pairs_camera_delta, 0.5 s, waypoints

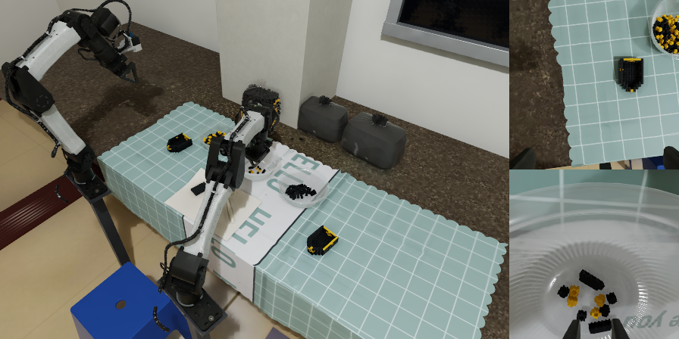R 5 -26 1303, -6 59 80, 57 -64 52, 22. L -443 -329 1238, 34 43 84, 71 47 -53, 94. Camera 921, 0 -73 -69

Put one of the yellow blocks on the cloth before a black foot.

R: position x=-13 y=+15 z=-1 rotation rx=-3.0 ry=-4.1 rz=+0.8 grip=-1
